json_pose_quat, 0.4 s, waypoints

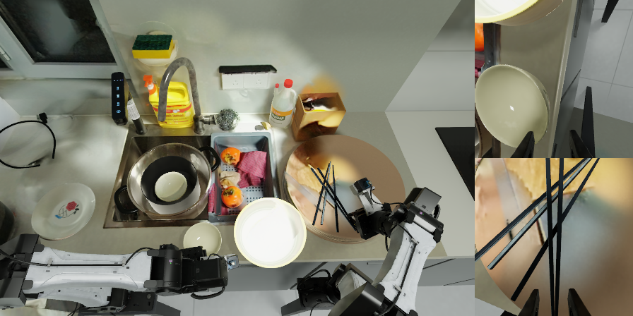R 189 -371 317, 51 20 -84, 37 -93 0, 28. L 71 71 279, 35 -17 -92, -93 -15 -32, 34. Camera -89 -13 1059, 54 -2 -84, -2 -100 1
{"right": {"position": [0.189, -0.371, 0.317], "rotation": [0.054, -0.942, -0.178, -0.280], "gripper": 0.028}, "left": {"position": [0.071, 0.071, 0.279], "rotation": [0.054, -0.735, 0.649, -0.188], "gripper": 0.034}}

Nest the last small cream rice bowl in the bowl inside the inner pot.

{"right": {"rotation": [0.054, -0.942, -0.179, -0.280], "gripper": 0.029}, "left": {"position": [0.083, 0.070, 0.267], "rotation": [0.049, -0.739, 0.640, -0.202]}}
